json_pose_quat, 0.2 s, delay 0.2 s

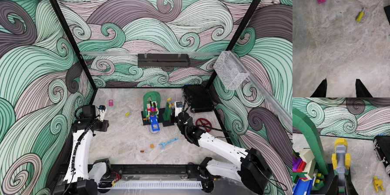R 335 -129 212, 94 17 -29, 17 -98 -1, 11. L 233 323 189, 46 -6 -88, -14 -99 0, 45. Camera -126 57 887, 64 0 -76, 0 -100 0
{"right": {"position": [0.335, -0.129, 0.212], "rotation": [0.055, -0.800, -0.068, -0.594], "gripper": 0.011}, "left": {"position": [0.233, 0.323, 0.189], "rotation": [0.015, 0.968, -0.067, 0.241], "gripper": 0.045}}

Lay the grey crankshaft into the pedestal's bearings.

{"right": {"position": [0.337, -0.128, 0.211], "rotation": [0.054, -0.792, -0.067, -0.604], "gripper": 0.007}, "left": {"rotation": [0.015, 0.968, -0.066, 0.241], "gripper": 0.046}}
